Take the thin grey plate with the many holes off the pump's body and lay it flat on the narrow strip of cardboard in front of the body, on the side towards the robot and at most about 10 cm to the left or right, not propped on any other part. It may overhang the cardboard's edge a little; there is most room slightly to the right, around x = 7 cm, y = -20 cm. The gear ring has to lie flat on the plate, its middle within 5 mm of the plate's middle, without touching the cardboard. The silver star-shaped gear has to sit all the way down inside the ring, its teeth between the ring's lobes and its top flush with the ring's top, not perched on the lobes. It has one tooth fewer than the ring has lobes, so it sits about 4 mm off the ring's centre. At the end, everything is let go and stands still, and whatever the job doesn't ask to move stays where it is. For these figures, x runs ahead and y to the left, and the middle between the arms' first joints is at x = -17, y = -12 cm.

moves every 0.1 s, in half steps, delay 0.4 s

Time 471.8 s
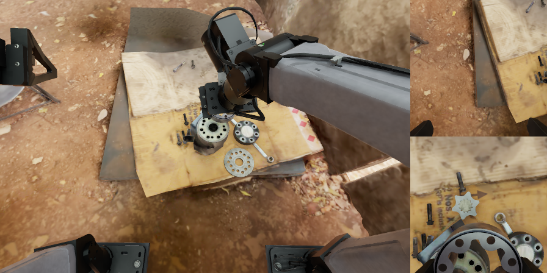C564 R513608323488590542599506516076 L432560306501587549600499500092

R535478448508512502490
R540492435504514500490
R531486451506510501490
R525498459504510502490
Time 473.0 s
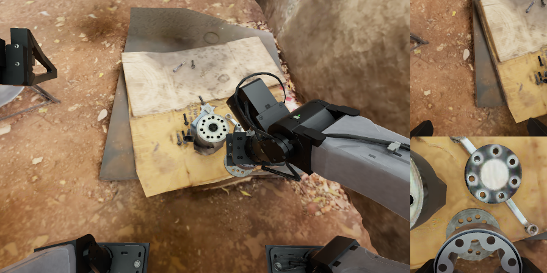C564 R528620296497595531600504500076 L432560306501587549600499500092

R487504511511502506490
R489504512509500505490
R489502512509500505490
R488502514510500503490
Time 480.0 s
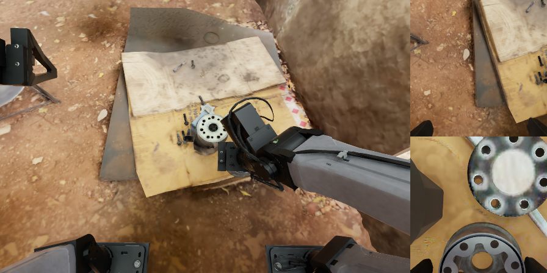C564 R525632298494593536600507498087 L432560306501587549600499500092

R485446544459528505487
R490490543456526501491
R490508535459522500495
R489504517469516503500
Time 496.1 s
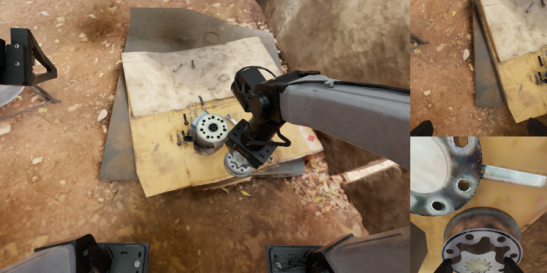C564 R524630296486599494575507435053 L432560306501587549600499500092

R506482497
R506464497
R513442489
R517420482
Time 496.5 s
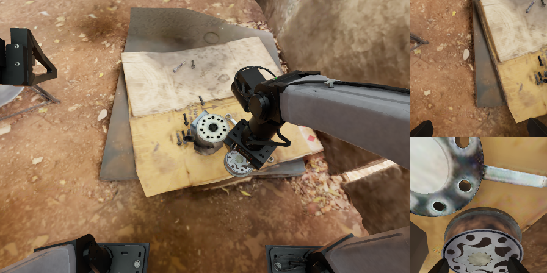C564 R524630296485599494575507435057 L432560306501587549600499500092

R523400474
R530394466
R526422469
R519450474
R511472483
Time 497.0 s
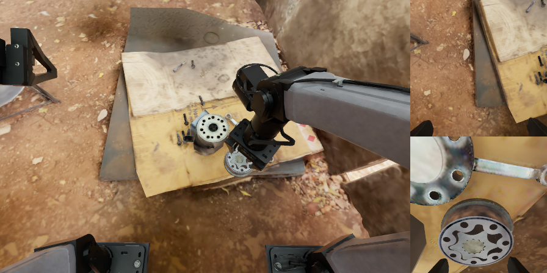C564 R525625295486599493575506434057 L432560306501587549600499500092

R508478490
R506478494
R506478497
R504480500
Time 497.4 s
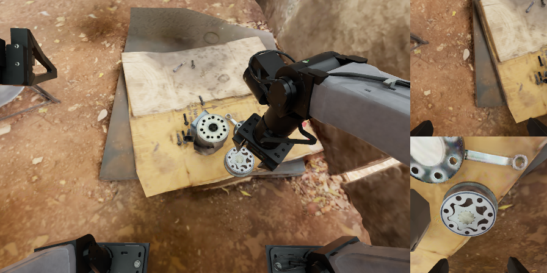C564 R528616292485599494575507434057 L432560306501587549600499500092

R504482502
R502490501
hold
hold
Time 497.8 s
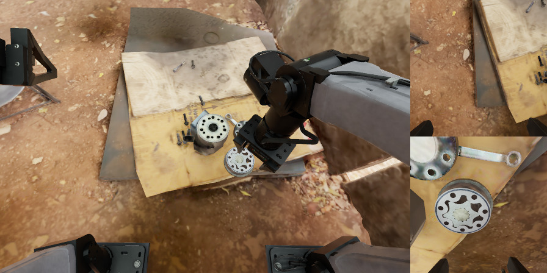C564 R529615290486599493575506434057 L432560306501587549600499500092

hold
hold
hold
hold
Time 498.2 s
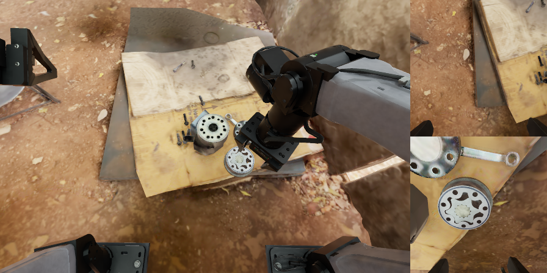C564 R529614290486599494575507435057 L432560306501587549600499500092

hold
hold
hold
hold
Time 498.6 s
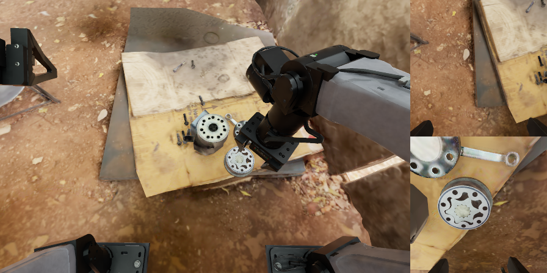C564 R529614290486599494575507435057 L432560306501587549600499500092

hold
hold
hold
hold
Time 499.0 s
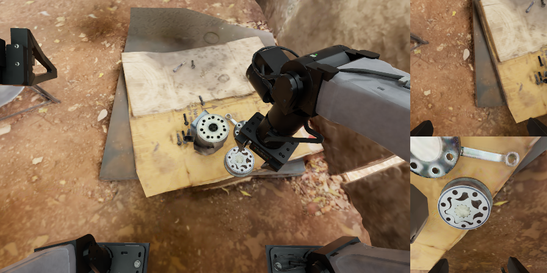C564 R529614290486599494575507435057 L432560306501587549600499500092

done
